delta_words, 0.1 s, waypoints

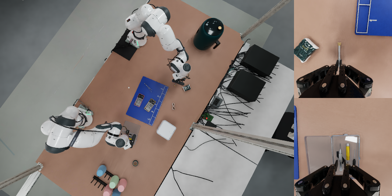R -205 1390 -214, 0 100 -1, -31 -1 -95, 26. L 330 1398 375, 1 100 -2, -93 1 38, 9. Camera 1423, 0 99 12, 100 0 0

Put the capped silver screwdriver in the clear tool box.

R left 4 up 43 away 3 tipleft 1 open 1 L left 10 up 62 away 2 tipaway 1 tipleft 1 close 9
